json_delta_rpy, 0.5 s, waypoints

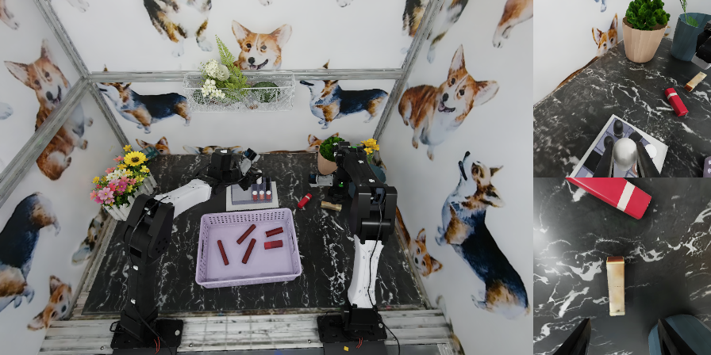R 443 -331 77, 4 1 -100, 96 -29 3, 59. L 504 -28 155, 50 -75 -43, -83 -56 2, 19. Camera -129 -44 889, 64 -2 -77, -3 -100 0

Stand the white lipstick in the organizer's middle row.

{"right": {"position": {"x": -5.5, "y": -0.5, "z": -7.0}, "rotation": {"roll": -0.7, "pitch": 2.2, "yaw": 0.7}}, "left": {"position": {"x": 1.6, "y": -6.9, "z": 10.2}, "rotation": {"roll": -1.5, "pitch": -2.6, "yaw": -0.8}, "grip": 0.06}}
